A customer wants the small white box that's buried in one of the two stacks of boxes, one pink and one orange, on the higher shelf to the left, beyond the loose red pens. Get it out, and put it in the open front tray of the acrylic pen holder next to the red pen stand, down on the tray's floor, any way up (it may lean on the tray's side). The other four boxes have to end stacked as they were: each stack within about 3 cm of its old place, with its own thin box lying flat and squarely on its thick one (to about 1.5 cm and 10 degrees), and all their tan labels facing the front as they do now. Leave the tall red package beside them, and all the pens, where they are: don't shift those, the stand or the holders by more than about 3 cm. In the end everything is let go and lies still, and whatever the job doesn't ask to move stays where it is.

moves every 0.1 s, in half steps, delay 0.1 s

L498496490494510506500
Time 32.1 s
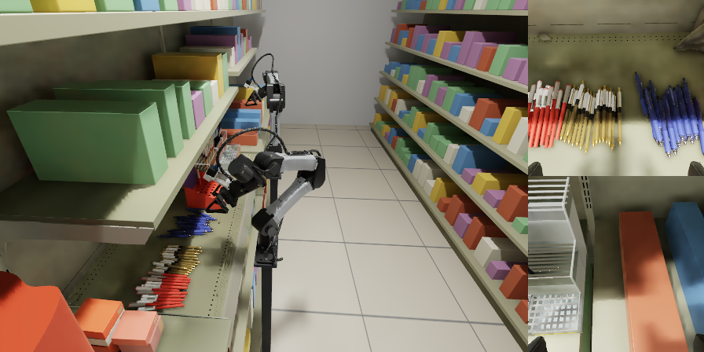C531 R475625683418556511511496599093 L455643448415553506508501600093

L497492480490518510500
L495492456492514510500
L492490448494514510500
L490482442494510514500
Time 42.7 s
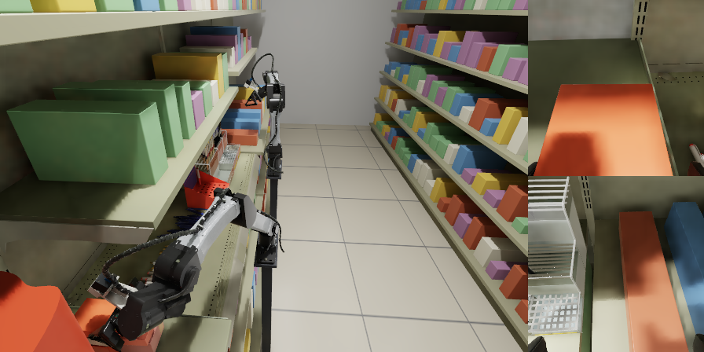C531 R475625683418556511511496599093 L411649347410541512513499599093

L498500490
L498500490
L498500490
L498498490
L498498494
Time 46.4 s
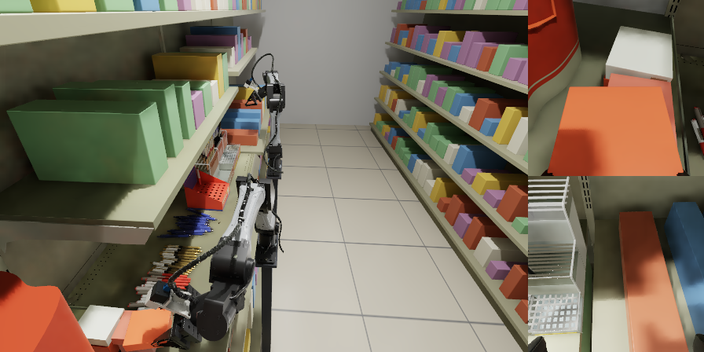C531 R475625683418556511511496599093 L445649341411544492488493599068

L578464498482494509500
L564482498482496507500
L548496503484500508500
L528504503482502509500
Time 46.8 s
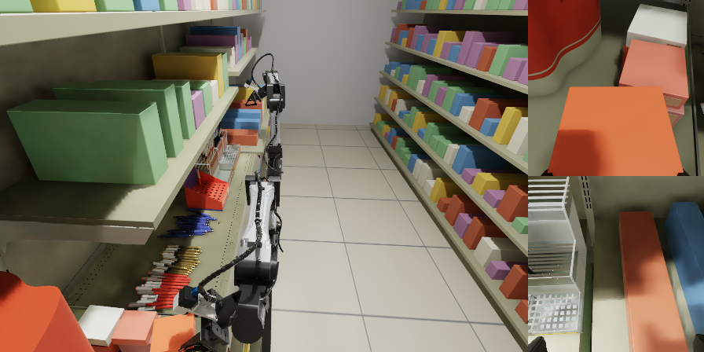C531 R475625683418556511511496599093 L458654339412545486481493598068

L518502501480504509500
L510500500480506509500
L506496496478506509500
L502496496480506511500
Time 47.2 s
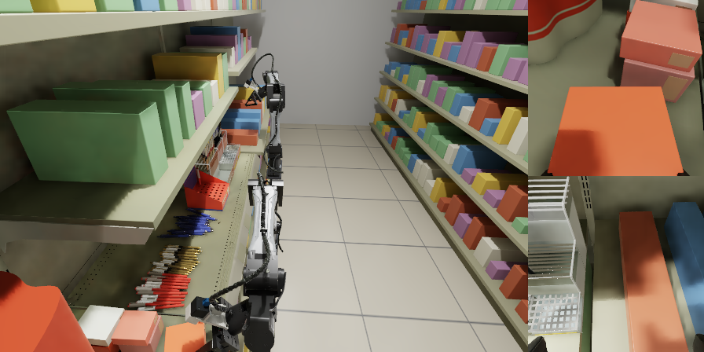C531 R475625683418556511511496599093 L461662340412546485480494598068

L502500496482506511500
L500490494484506510500
L500488492484506510500
L500492494488504510500
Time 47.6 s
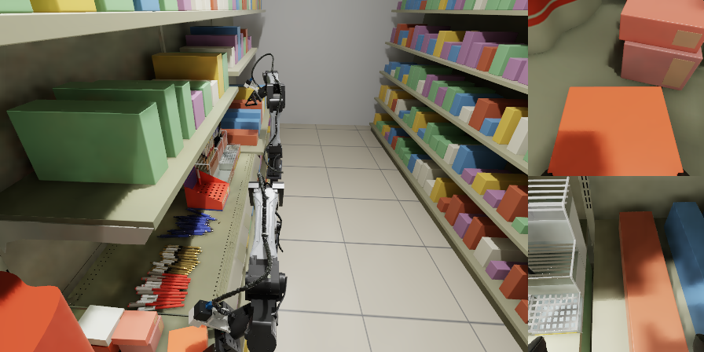C531 R475625683418556511511496599093 L461665340412545484481496598068

L500496496490504508500
L500498496492504508500
L500498496492504508500
L502500496492504508500
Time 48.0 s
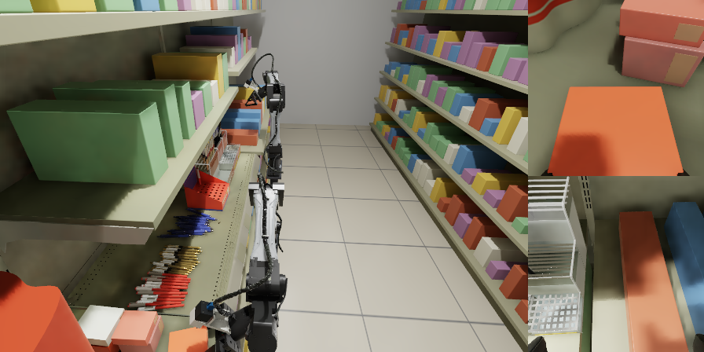C531 R475625683418556511511496599093 L461667340411544484481498598068

L502504498494504508500
L502508498498504506500
L502508498
L502506498
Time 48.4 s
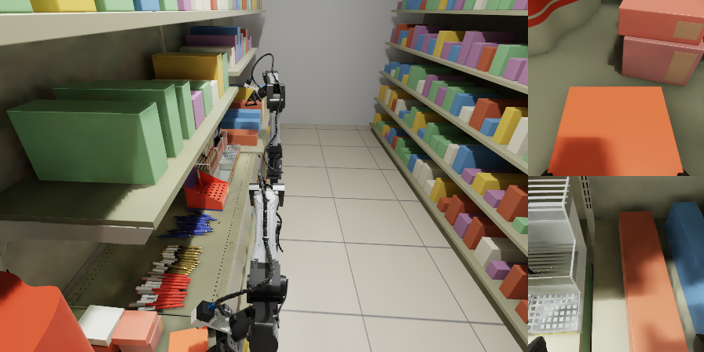C531 R475625683418556511511496599093 L462667340411542484482499598068

L502506498
L502506500
L502506500
L502506498
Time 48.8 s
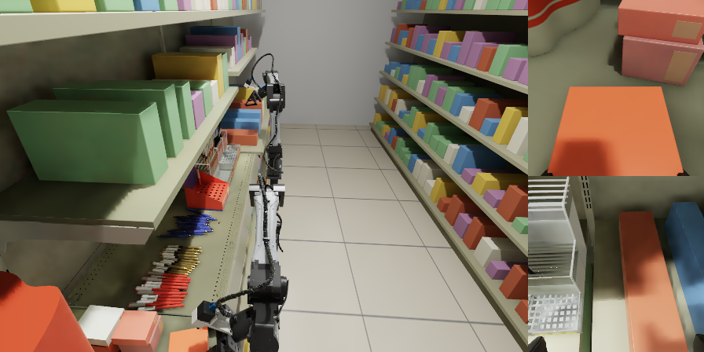C531 R475625683418556511511496599093 L462667340410541484482499598068

L500504500
L500504498
L500504498
L500504500
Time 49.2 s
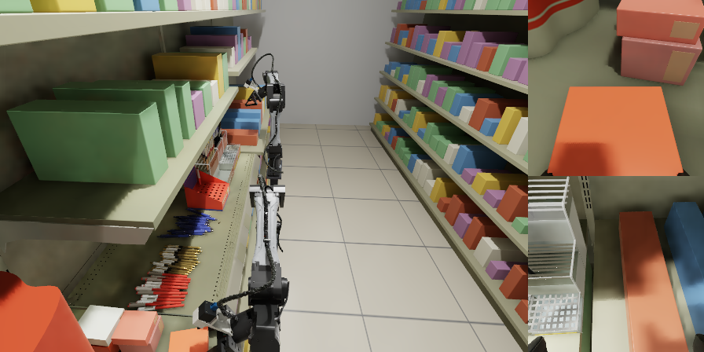C531 R475625683418556511511496599093 L462667340410540485483499599068

L500504500
L500504500
L500504500
L502504500500498498525
L502504500500498498525
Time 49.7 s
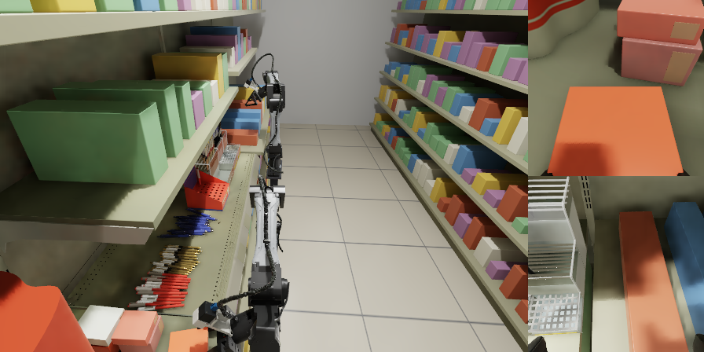C531 R475625683418556511511496599093 L462667340410540485483499599076

L500502500500498498516
hold
L500494500
L500494502
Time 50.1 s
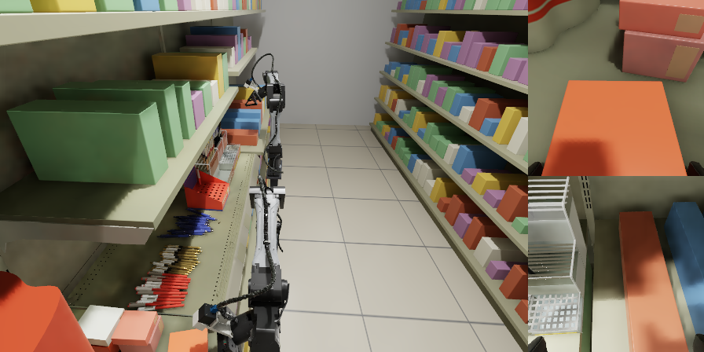C531 R475625683418556511511496599093 L462668340410541485483498598092

L500478506502500500500
L500464510506500500500
L494442510508500498500
L490422508
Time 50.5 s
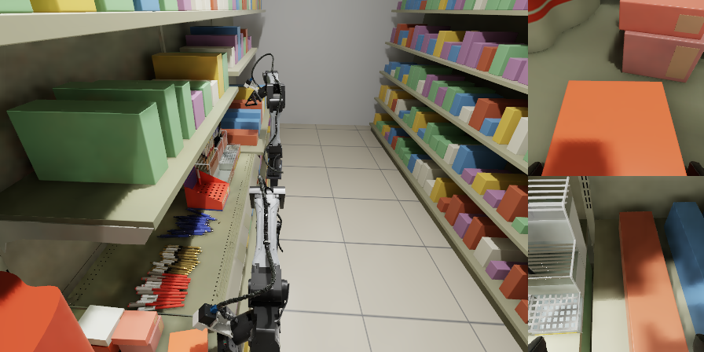C531 R475625683418556511511496599093 L462667341410542486482494598092

L472404507498504498500
L452392507494510498500
L430390510490514498500
L422394512488516498500
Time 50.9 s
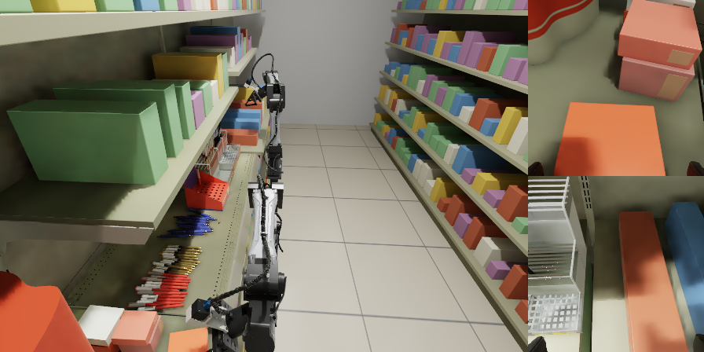C531 R475625683418556511511496599093 L457658340411544489485494599092

L424418514492514498500
L428432514494512498500
L430448512496512498500
L432462508496512498500
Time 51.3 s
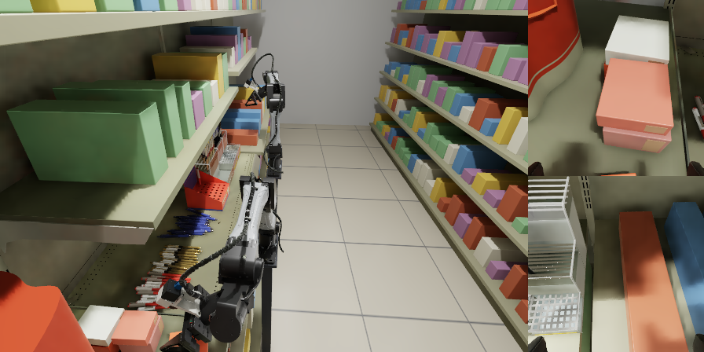C531 R475625683418556511511496599093 L443647342411545494493498600092

L434478506498512498500
L438490506500510498500
L442496506502508498500
L444492506500508500500
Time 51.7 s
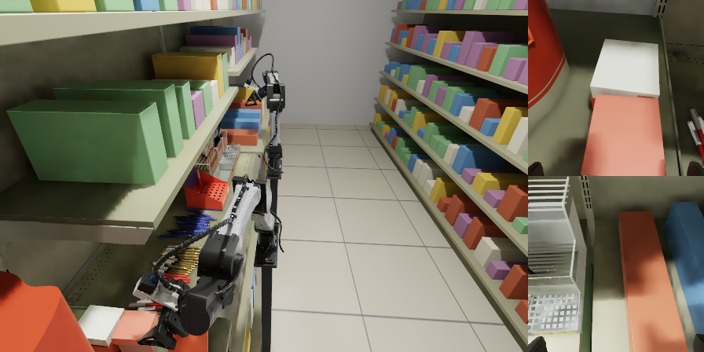C531 R475625683418556511511496599093 L435647343412547499497497600092

L448488504498508500500
L454486503496508500500
L468488501496506500500
L472488501496506502500
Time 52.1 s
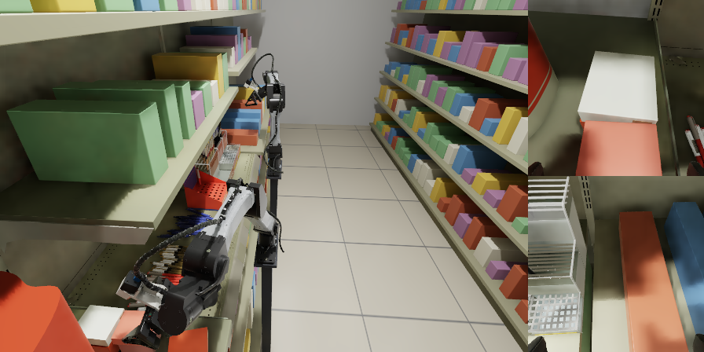C531 R475625683418556511511496599093 L428646344412548502501497600092

L474490501496506502500
L474490501496506502500
L472488503496506502500
L474488503496506502500
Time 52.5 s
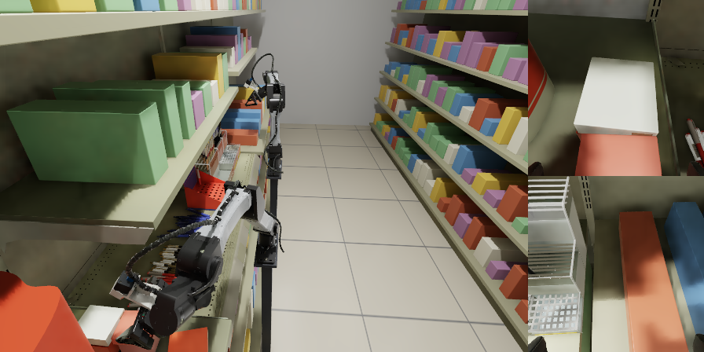C531 R475625683418556511511496599093 L425647345412548504502496600092

L476486501494504502500
L478488501494504502500
L478488499494504502500
L482486497494504504500
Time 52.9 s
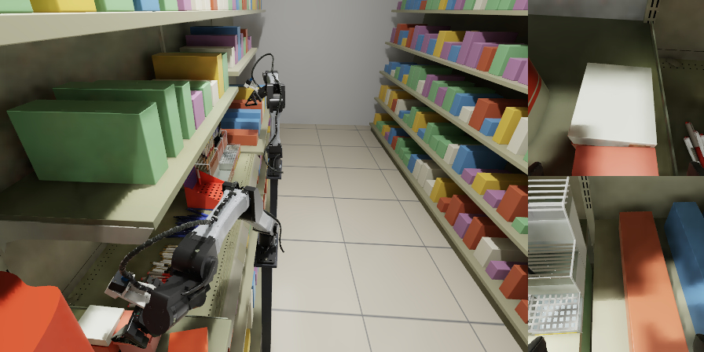C531 R475625683418556511511496599093 L423647345413548505503496600092

L486486496494504504500
L490488498494504504500
L490488498494504504500
L490486498494504504500
L490486498494504504500
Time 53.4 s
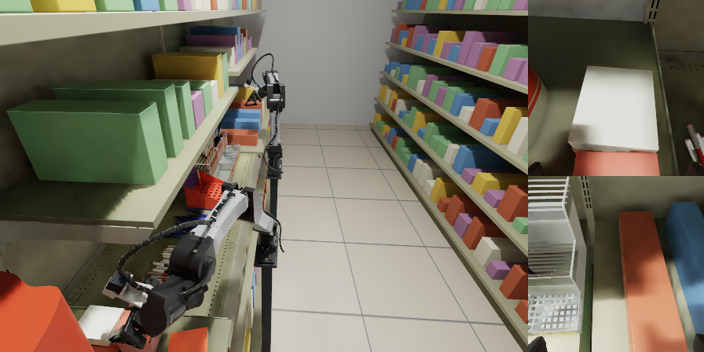C531 R475625683418556511511496599093 L422646345412548504503497600092

L492488500496504502500
L494492502
L496498504
L498500504
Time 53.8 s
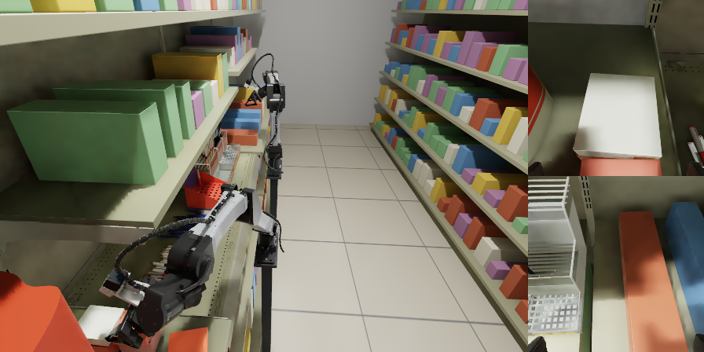C531 R475625683418556511511496599093 L421645344412548504504498600092

hold
hold
hold
hold
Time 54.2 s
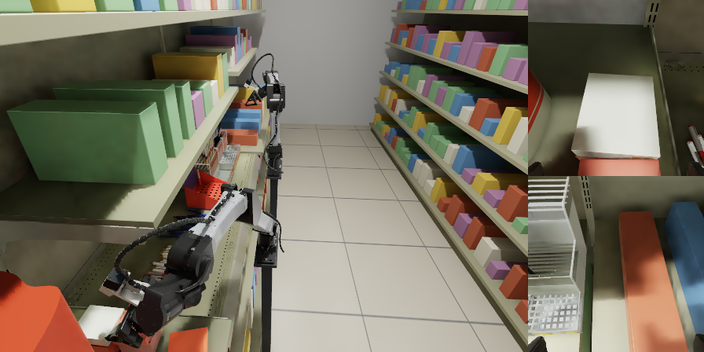C531 R475625683418556511511496599093 L421645345412548505504498600092

hold
L488508500498500498500
L478516501498500494500
L468522501498502494500
L464528495496500492500
L468526489496498492500
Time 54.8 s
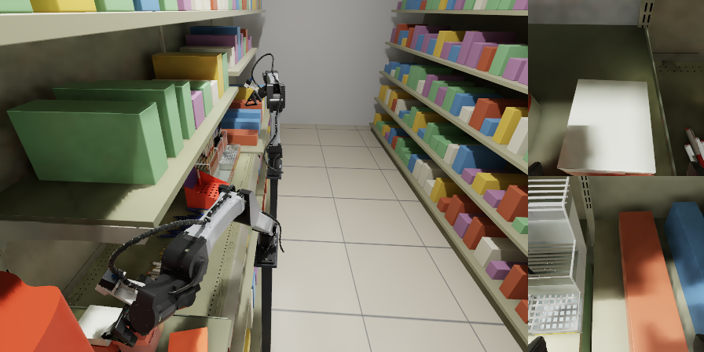C531 R475625683418556511511496599093 L416648347413549509508497600092

L476522487494496494500
L486510484494494496500
L490510484494492496500
L492516486496492496500
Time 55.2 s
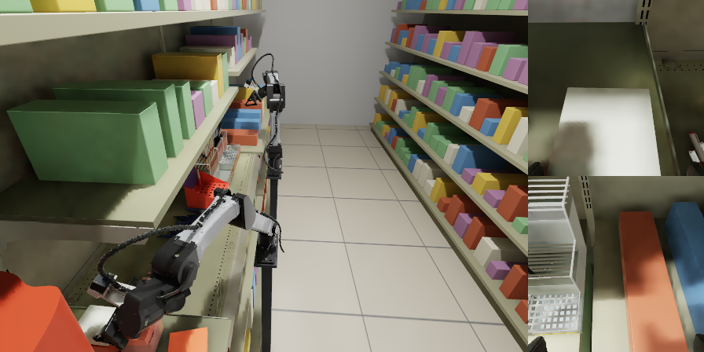C531 R475625683418556511511496599093 L413650347413549509510499600092

L494520488498492494500
L494518490498494494500
L492514490496494496500
L494514490498494496500
